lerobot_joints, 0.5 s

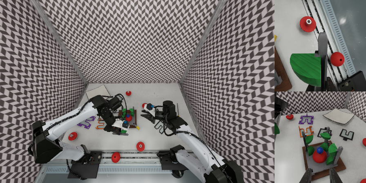R joints 19 59 35 -7 -50 -27, 236 -89 216, 28 90 -32, 96 -29 2, 25. L joints -45 87 77 -81 33 62, 116 64 200, -41 -39 -83, -90 35 28, 14. Camera -45 -55 799, 63 1 -77, 0 -100 -1
{"right_j1.pos": 18.6, "right_j2.pos": 59.4, "right_j3.pos": 35.1, "right_j4.pos": -6.9, "right_j5.pos": -50.0, "right_j6.pos": -26.8, "right_grip.pos": 27, "left_j1.pos": -44.6, "left_j2.pos": 86.7, "left_j3.pos": 77.0, "left_j4.pos": -81.4, "left_j5.pos": 33.0, "left_j6.pos": 62.2, "left_grip.pos": 15}

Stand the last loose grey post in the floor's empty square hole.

{"right_j1.pos": 23.2, "right_j2.pos": 48.6, "right_j3.pos": 40.7, "right_j4.pos": -14.5, "right_j5.pos": -43.0, "right_j6.pos": -17.2, "right_grip.pos": 28, "left_j1.pos": -36.2, "left_j2.pos": 89.2, "left_j3.pos": 84.3, "left_j4.pos": -73.5, "left_j5.pos": 48.0, "left_j6.pos": 70.4, "left_grip.pos": 0}
